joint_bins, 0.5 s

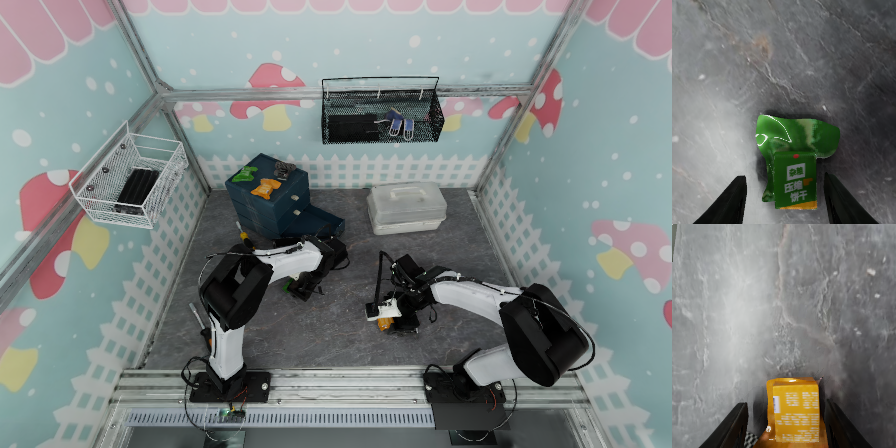R joints 32 83 39 -39 -24 -68, 165 -123 28, -12 40 -91, 98 19 -5, 56. L joints -42 111 73 -60 -23 -107, 275 146 31, 15 39 -91, 90 -43 -3, 56. Camera -136 30 859, 63 0 -78, 0 -100 0

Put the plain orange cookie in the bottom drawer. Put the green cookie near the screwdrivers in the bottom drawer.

131 130 123 137 129 132 153 129 130 125 134 128 130 155
